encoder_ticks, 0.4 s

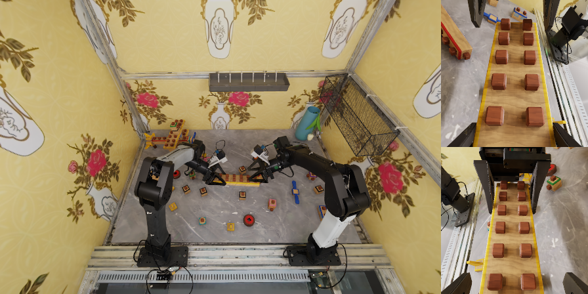R joints 14 101 70 -44 -64 -46, 301 -70 172, -13 90 -43, 90 -8 -42, 79. L joints -18 113 80 -60 63 62, 291 55 144, -29 -84 -45, -89 6 46, 63. Camera -141 58 882, 65 1 -76, 0 -100 -2
2212,3202,2847,1542,1317,1520,79,1843,3328,2954,1370,2766,2752,63

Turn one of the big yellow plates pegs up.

2222,3251,3048,1369,1301,1532,79,1843,3328,2954,1370,2766,2749,22
